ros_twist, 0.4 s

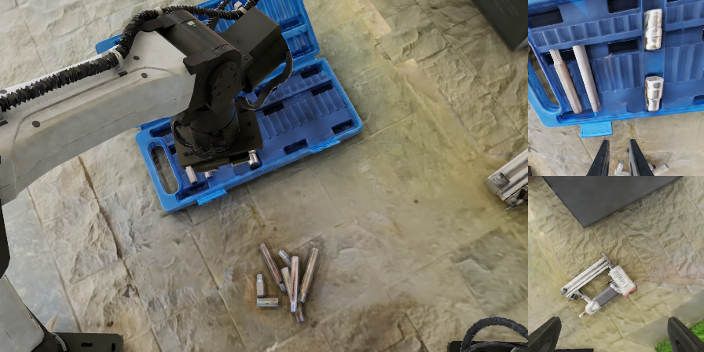R 277 -482 322, 48 -2 -87, -3 -100 1, 94. L 258 82 81, -1 0 -100, 27 -96 0, 18. Camera -1 -2 716, 35 4 -94, 2 -100 -4

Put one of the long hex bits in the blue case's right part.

right_twist: {linear: {x: 0.000, y: 0.000, z: 0.000}, angular: {x: 0.00, y: 0.00, z: 0.00}}
right_gripper: {position: 0.094}
left_twist: {linear: {x: -0.170, y: -0.202, z: -0.008}, angular: {x: -0.01, y: 0.04, z: -0.84}}
left_gripper: {position: 0.016}
